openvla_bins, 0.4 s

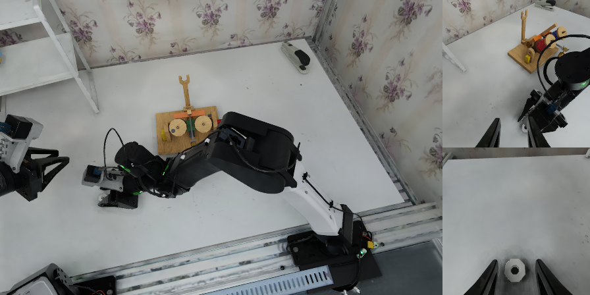R -304 125 735, -87 34 37, -10 -84 53, 43. L -338 22 584, 46 -32 83, 84 46 -29, 30. Camera 712, 0 -54 -84

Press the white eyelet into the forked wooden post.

128 128 129 128 129 129 118 128 128 128 128 128 128 82
